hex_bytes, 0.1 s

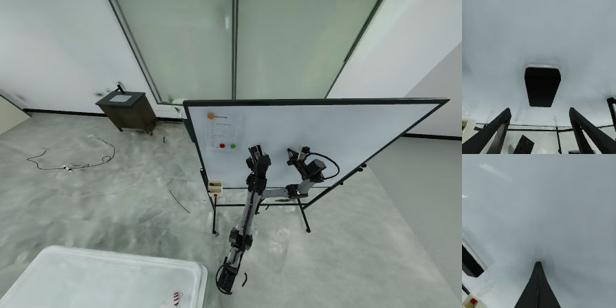R 372 636 552, -33 -9 94, 93 14 34, 0. L 162 633 501, 11 32 94, 94 -34 0, 88. Camera 2046, 0 77 64, 100 0 0

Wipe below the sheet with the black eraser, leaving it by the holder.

8047FF800800800800FF27F98058128077FD8040F6
